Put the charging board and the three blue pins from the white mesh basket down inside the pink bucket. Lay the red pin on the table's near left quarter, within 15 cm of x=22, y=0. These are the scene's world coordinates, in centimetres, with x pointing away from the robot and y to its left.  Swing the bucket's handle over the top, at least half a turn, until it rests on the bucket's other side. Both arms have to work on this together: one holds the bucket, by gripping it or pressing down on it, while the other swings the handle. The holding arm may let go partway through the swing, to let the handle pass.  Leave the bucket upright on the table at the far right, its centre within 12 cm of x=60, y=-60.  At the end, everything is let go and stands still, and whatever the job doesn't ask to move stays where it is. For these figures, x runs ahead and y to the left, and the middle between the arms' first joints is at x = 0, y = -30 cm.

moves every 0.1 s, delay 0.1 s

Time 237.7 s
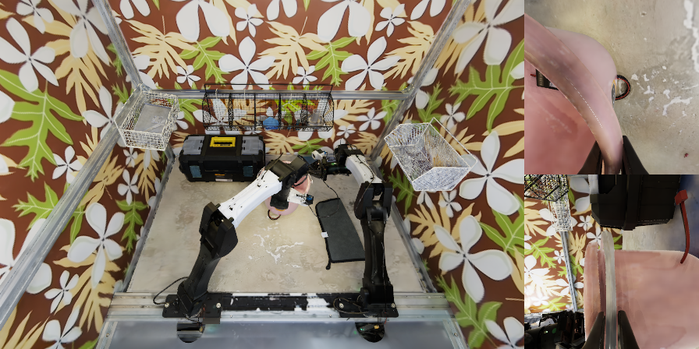C552 R543681397401514499514599496009 L515681356502597525479525406016

R499456499561496498500 L505498504501498497490
R499452498568496499500 L507497507502498495490
R499450497573495499500 L508496509503497494490
R499451493575494499500 L510496509503498494490
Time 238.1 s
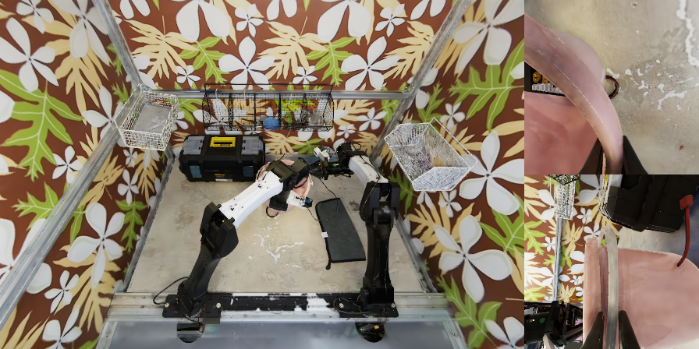C552 R544678394401517501517596521011 L513682354498597523477522405016

R497449492578493500508 L512495510503498492490
R496446488582491501500 L512495511503498491490
R494443485587489501500 L513495513503497490490
R492440483590488502508 L514495516504495489490
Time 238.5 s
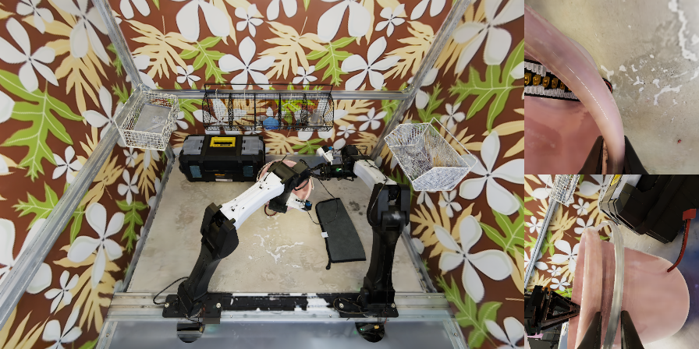C552 R546679390403522506522586547014 L512682352495597522473520406016

R491440480592487502500 L514493519505494488490
R488441479593485502508 L514493521505493487490
R486439477594483502500 L514493525506491486490
R484439475590481502508 L514493528507491485490
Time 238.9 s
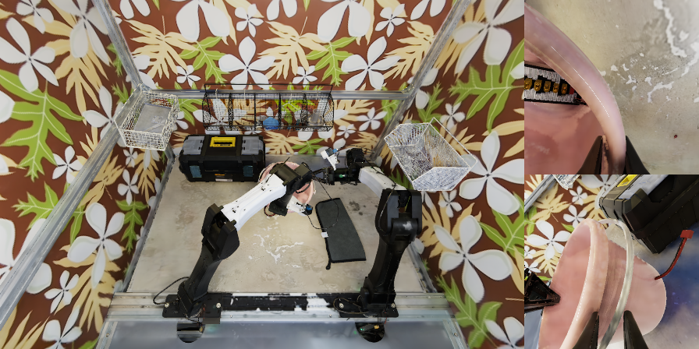C552 R548679387405526515528558576018 L512682349493598520469517406017

R483443469575481503495 L515492528508491486490
R485462471553485503495 L516493527509493488490
R489485479537490501495 L517494522508495489490
R495500491525496499495 L518495518507497491490
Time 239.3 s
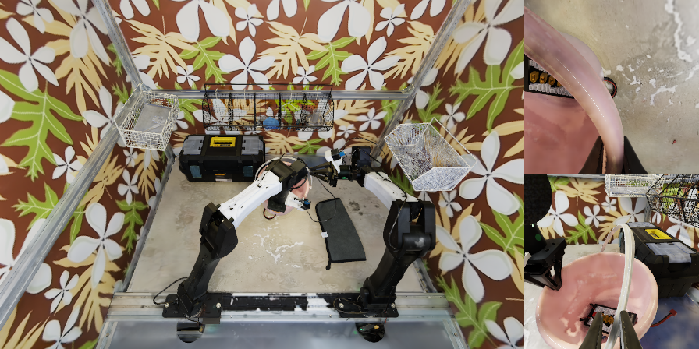C552 R545663382402514513513501599012 L511682352497598520477518404015

R498503499518500498495 L519495517507499491490
R499504503514502497495 L519495517507499491490
R499505504512503497500 L519495516507500491490
R500505506511504496500 L519495515507500492490
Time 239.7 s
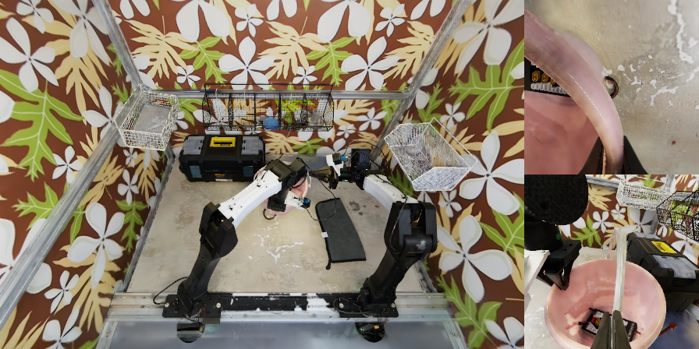C552 R543662379401511509508492599000 L511682352497598520479519404015

R501505506511504496500 L519495515507500492490
R501505508509504496500 L519495515507501492490
R501505509509504496500 L518496514507501492490
R501504508508504496500 L518496513507501493490
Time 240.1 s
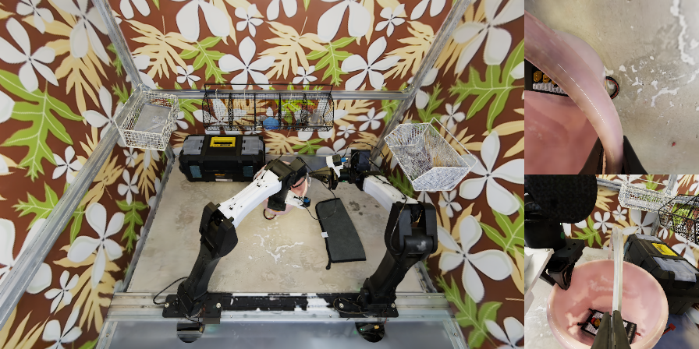C552 R543662378401510509507489599000 L511682353497598520480519404015

R502503508506504496500 L517496513507501493490
R502503507505504497500 L517496513506501493490
R502503507504504497500 L516496513506501493490
R502503507503504498500 L516496512506501493490
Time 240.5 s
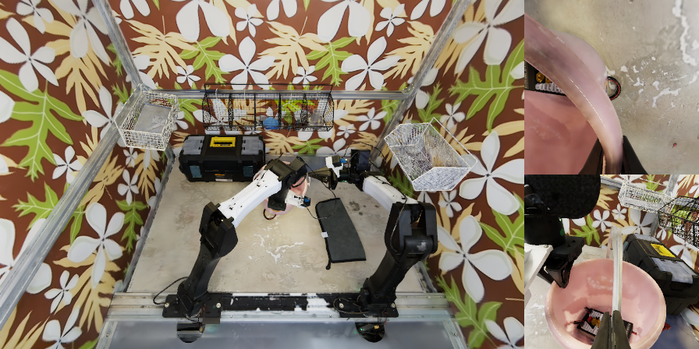C552 R543662379401511510508485598000 L512681353498598521480520404015

R502502506502503498500 L516497511506502493490
R502502504 L516497511506501494490
R502502503 L515497511505501494490
R502501503 L515497511505501494490
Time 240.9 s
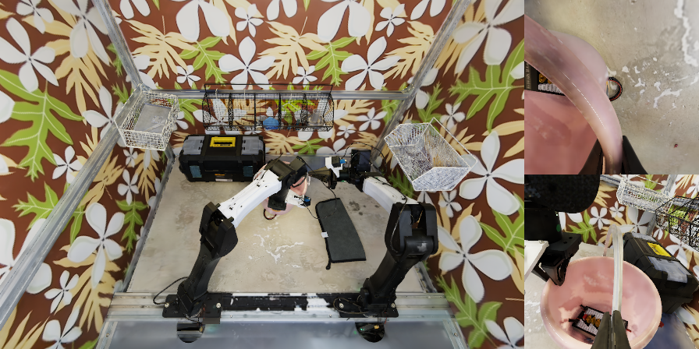C552 R543663380401512512510482598000 L512681354498598521480520404015

R502501502 L514497511505501494490
R501501502 L514497510505501494490
R501502500502501499500 L514497511505501494490
R501502498505501499500 L514497511505501494490
R501503494510501498500 L514497510505501494490
R501503492515501497500 L514497510505501494490
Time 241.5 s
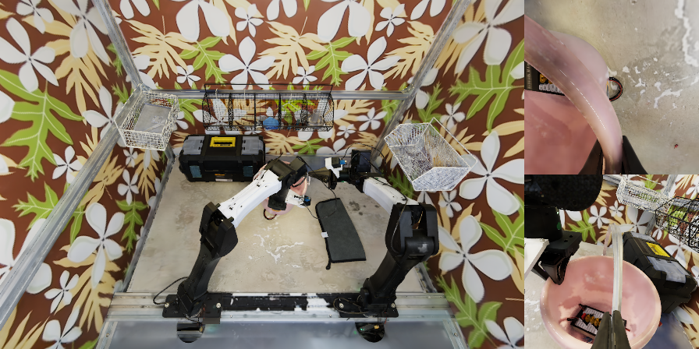C552 R543663379402512513510479597000 L512681354498598521480521404015

R501504490519501497500 L514497510505501494490
R500504490522501496500 L514497510505501494490
R500505491522501496500 L514497510505501494490
R500503493523501496500 L514497510505502494490
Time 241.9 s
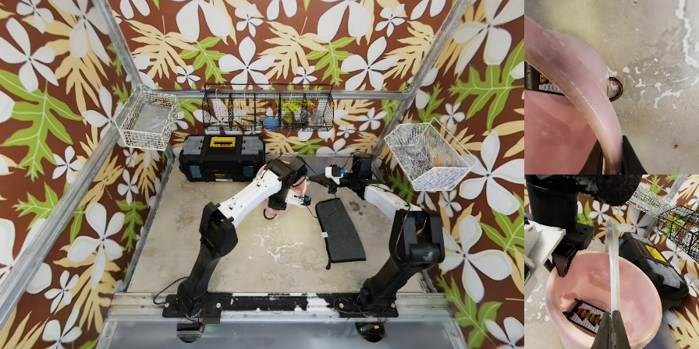C552 R543665376402513516510464593000 L512681354499598522482521404015

R499498494521500497500 L513497506504503495490
R499495494519499498500 L511496502502503496490
R503490496514498500500 L506497499499503497490
R510481499512498502500 L492497492493501502490
